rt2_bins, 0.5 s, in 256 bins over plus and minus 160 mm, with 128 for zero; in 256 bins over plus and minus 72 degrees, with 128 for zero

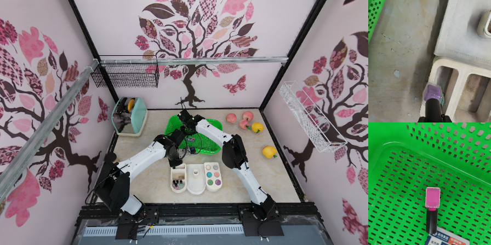R 467 44 75, 42 11 -90, 26 -97 1, 35. L 242 103 114, 15 -20 -97, -96 -26 -10, 14. Camera -132 65 887, 64 0 -76, -1 -100 -1

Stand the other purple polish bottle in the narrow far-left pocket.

0 128 128 128 128 128 128 159 127 128 128 128 128 128 255
